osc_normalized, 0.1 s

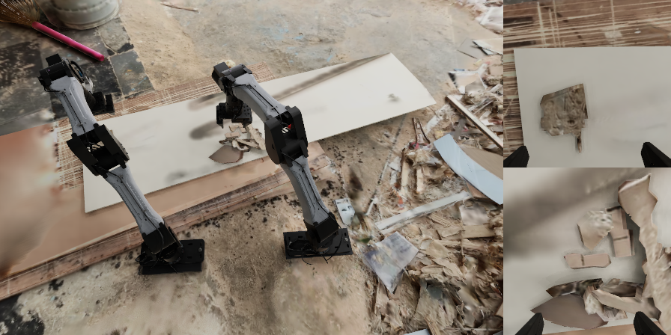R 425 20 90, 6 11 -99, 2 -99 -11, 75. L 461 489 144, 25 12 -96, 25 -97 -6, 94. Camera -180 -20 891, 47 -2 -88, -6 -100 -1

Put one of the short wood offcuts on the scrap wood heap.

[0.013, 0.001, -0.049, -0.019, -0.007, -0.029, -0.61, 0.000, 0.000, 0.000, 0.000, 0.000, 0.000, -1.00]
